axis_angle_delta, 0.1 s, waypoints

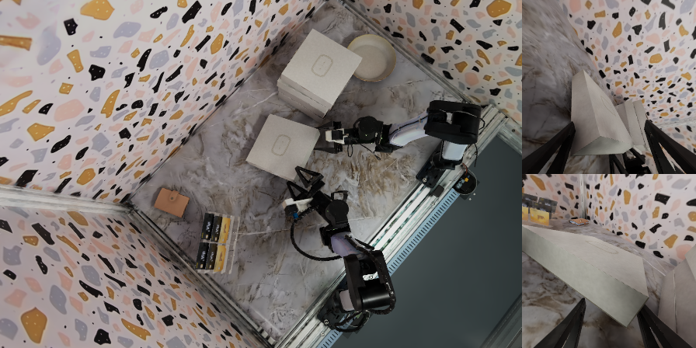R 401 -77 66, 76 60 -26, 65 -74 18, 66. L 378 88 117, 98 -15 -13, 5 -42 90, 92. Camera 367 282 1164, 10 -13 -99, -79 -62 0

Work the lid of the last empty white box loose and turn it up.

right position: -0.6 0.7 -1.1; rotation: -0.09 -0.61 -0.79 5.0; gripper: 6.6
left position: -0.2 -1.3 -0.9; rotation: -0.11 0.54 -0.84 4.5; gripper: 9.2
